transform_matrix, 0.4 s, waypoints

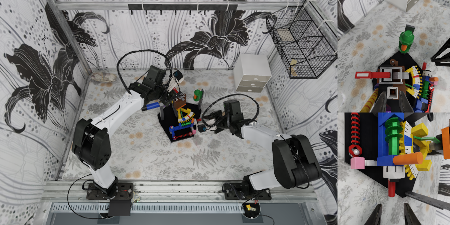R 322 -141 85, 46 56 -69, 73 20 65, 32. L 387 19 214, 42 -57 -70, -81 -59 -1, 16. Camera -125 39 903, 52 1 -86, 0 -100 -1
right matrix: -0.505 0.729 0.462 0.322 0.802 0.200 0.562 -0.141 0.317 0.655 -0.686 0.085; gripper: 0.032
left matrix: 0.409 -0.810 0.420 0.387 -0.572 -0.587 -0.573 0.019 0.711 -0.006 -0.703 0.214; gripper: 0.016

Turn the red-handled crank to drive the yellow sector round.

right matrix: -0.506 0.730 0.459 0.331 0.802 0.203 0.562 -0.129 0.317 0.653 -0.688 0.070
left matrix: 0.414 -0.806 0.424 0.386 -0.570 -0.592 -0.570 0.023 0.710 -0.006 -0.704 0.226
